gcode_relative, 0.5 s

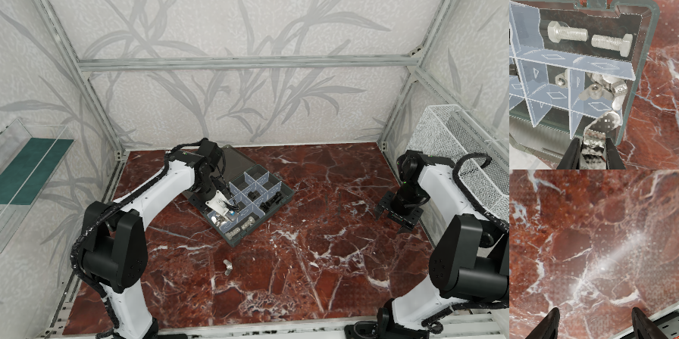R 266 -373 123, -1 2 -100, -70 -72 0, 59. L 361 138 121, 19 -15 -97, -70 67 -24, 19. Camera -120 36 816, 67 -3 -74, -5 -100 0

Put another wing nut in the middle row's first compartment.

T1 G91 G1 X0.0 Y0.0 Z0.0 A0.0 B0.0 C0.0 S59.9
T2 G91 G1 X-3.4 Y-15.2 Z-41.1 A0.6 B-0.3 C-2.0 S0.0
